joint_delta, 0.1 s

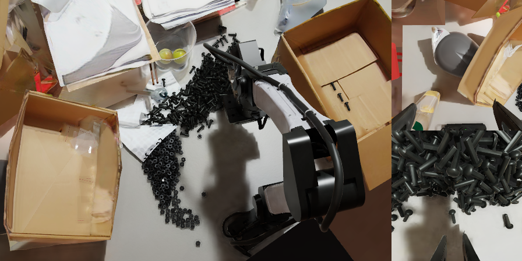R joints -20 81 44 -45 -1 -1, 230 -308 45, 14 -2 -99, -33 -94 -3, 17. L joints 13 77 97 -86 7 12, 269 274 304, 43 -2 -90, -1 -100 2, 92. Camera -14 -18 932, 29 -19 -94, -55 -84 0

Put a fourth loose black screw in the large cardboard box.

R515514484526515518499 L500500500500500500501
